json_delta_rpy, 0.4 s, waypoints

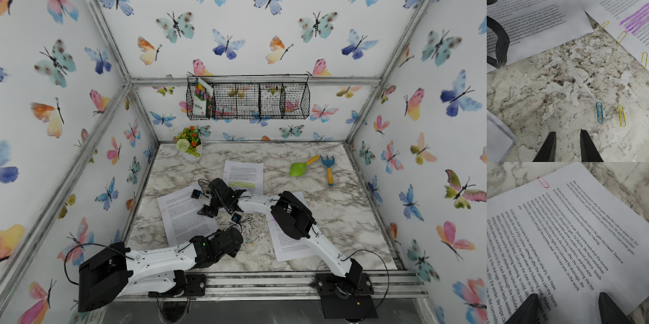R 317 258 15, 12 77 -63, 99 -13 2, 60. L 163 99 59, 56 -34 -76, -51 -86 1, 24. Camera -123 67 890, 63 -1 -78, -1 -100 0

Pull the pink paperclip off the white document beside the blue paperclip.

{"right": {"position": {"x": -3.7, "y": -12.3, "z": -27.1}, "rotation": {"roll": -4.4, "pitch": 1.4, "yaw": -0.9}}, "left": {"position": {"x": -14.4, "y": 75.4, "z": -8.9}, "rotation": {"roll": 6.6, "pitch": 9.1, "yaw": -8.7}}}
